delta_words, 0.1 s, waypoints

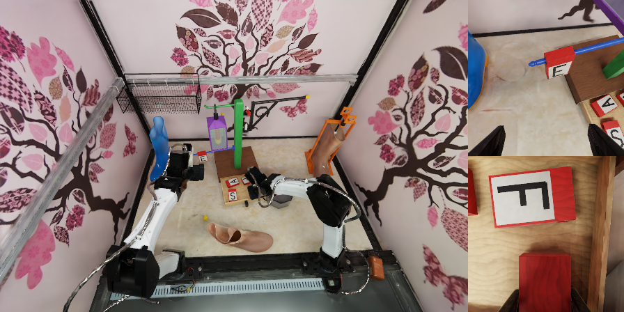R 114 880 477, -10 92 38, 96 0 27, 41. L -184 679 493, 6 64 77, 100 0 -8, 81. Camera 911, 0 77 64, 100 0 0

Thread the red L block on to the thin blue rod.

R left 1 up 31 away 2 tipaway 1 tipleft 1 close 41 L left 1 away 1 tipleft 1 open 1
